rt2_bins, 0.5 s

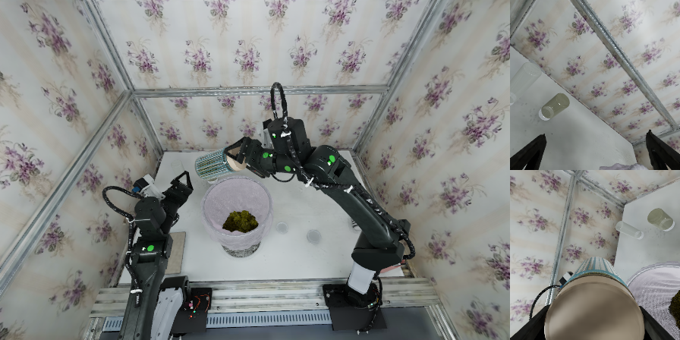R 275 91 456, 47 78 -41, 19 -54 -82, 75. L 296 297 318, 99 -8 -10, 3 -65 76, 92. Camera -127 53 878, 64 -2 -77, -2 -100 0

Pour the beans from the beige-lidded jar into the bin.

0 121 133 127 129 131 130 95 128 126 129 128 127 125 0
